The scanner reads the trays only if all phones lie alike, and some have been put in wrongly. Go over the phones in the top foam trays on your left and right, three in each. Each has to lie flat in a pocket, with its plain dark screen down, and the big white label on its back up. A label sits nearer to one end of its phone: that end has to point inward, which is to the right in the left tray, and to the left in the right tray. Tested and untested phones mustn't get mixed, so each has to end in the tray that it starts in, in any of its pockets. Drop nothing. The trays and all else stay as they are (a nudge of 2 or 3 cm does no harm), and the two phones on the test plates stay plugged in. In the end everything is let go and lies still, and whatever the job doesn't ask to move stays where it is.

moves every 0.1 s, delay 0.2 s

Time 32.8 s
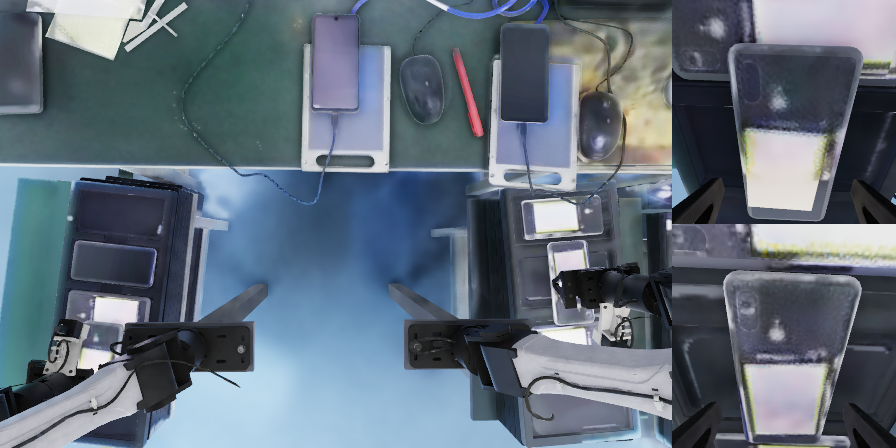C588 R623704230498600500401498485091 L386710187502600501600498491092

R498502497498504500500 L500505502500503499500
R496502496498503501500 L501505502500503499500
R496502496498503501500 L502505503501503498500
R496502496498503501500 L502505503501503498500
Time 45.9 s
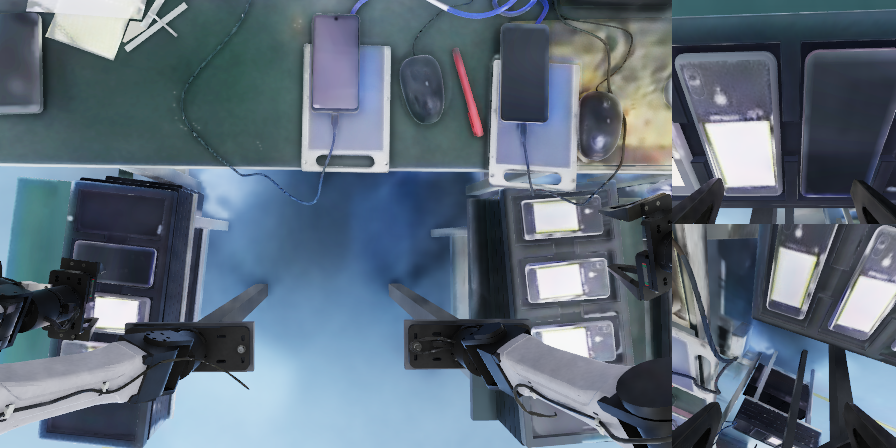C588 R606659253475595517534525409091 L391705226502600501513499599092

R480481509505499507500 L496504517500498502500
R481482507504500506500 L495504515500498503500
R481482508504500506500 L495505516
R482482507504500506500 L495504514
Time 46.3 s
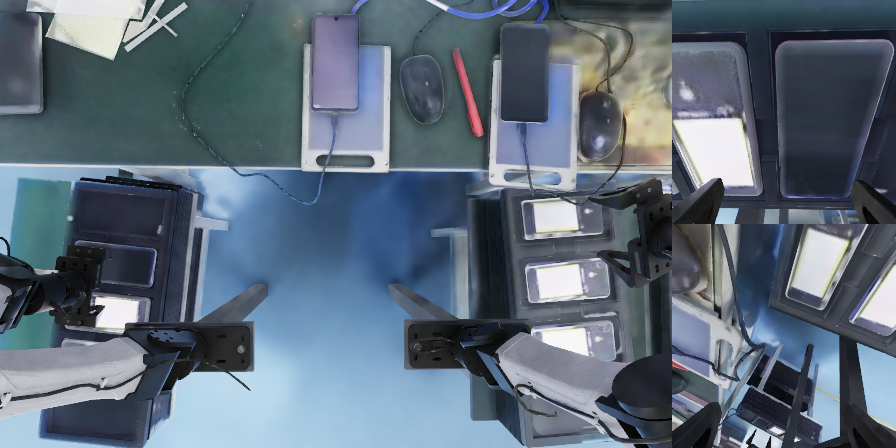C588 R603658257471594519536529411091 L392707230503600501512499599092

R484482506504500505500 L495504512
R485482505504500505500 L494504512501500503500
R484482505504500505500 L495504512
R484482505504500505500 L495504512
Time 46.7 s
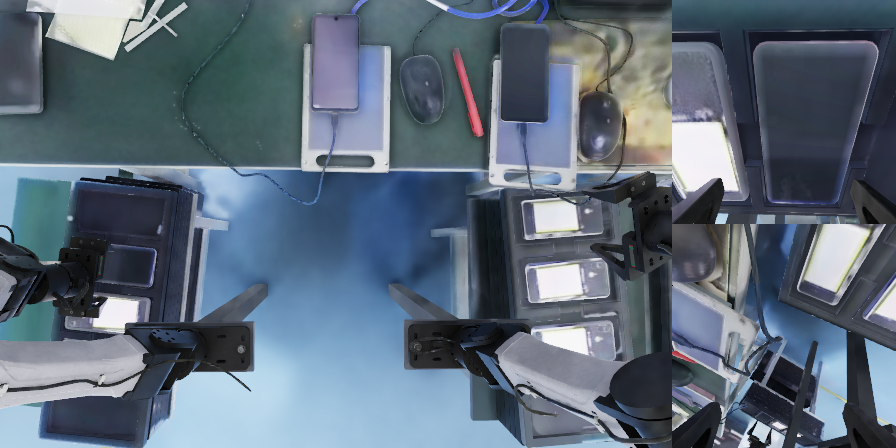C588 R600657259468592521537532413091 L393708233503600501511499599092

R487483503503500504500 L495502510
R489483501502501504500 L495501508
R491484500502501503500 L495500506
R491484499502501503500 L496500505
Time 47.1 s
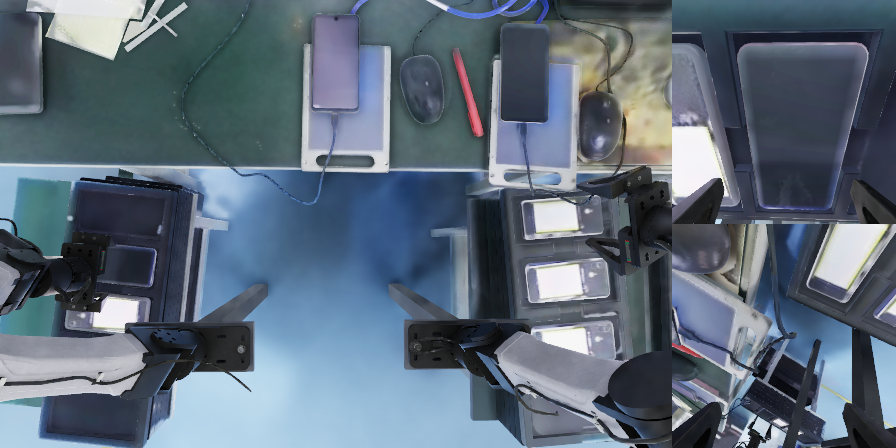C588 R598657261466591522537534414091 L392709235502600501511499599092

R492484499502501503500 L496500505
R492484499502501503500 L496500505
R493486499 L497500504
R495491499 L497500502
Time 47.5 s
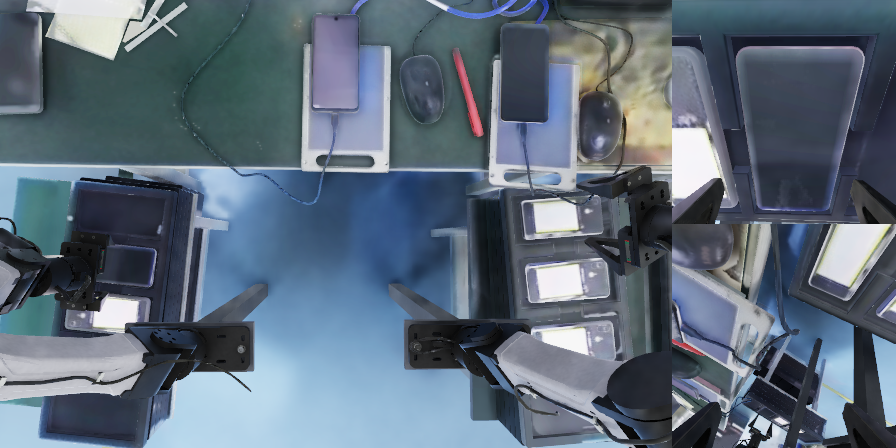C588 R597655261465591523537536414091 L392709236501600501511499599092

R496497499 L498500501
hold
hold
hold
